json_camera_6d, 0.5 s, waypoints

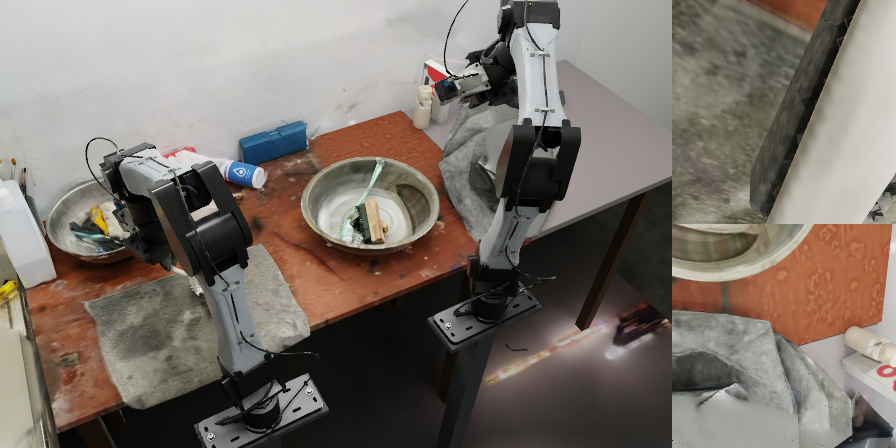R 254 -233 1213, -27 33 91, -37 -90 21, 21. L -309 74 1199, 6 67 74, 63 -60 49, 10. Camera 1007, 0 -70 -71
{"right": {"position": [0.254, -0.233, 1.213], "rotation": [-0.887, 0.281, -0.366, -0.374, -0.903, 0.213], "gripper": 0.021}, "left": {"position": [-0.309, 0.074, 1.199], "rotation": [-0.773, -0.443, 0.454, 0.632, -0.600, 0.490], "gripper": 0.010}}

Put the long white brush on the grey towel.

{"right": {"position": [0.254, -0.233, 1.213], "rotation": [-0.887, 0.281, -0.367, -0.374, -0.903, 0.212], "gripper": 0.021}, "left": {"position": [-0.405, 0.137, 1.175], "rotation": [-0.609, -0.537, 0.584, 0.789, -0.488, 0.374], "gripper": 0.006}}
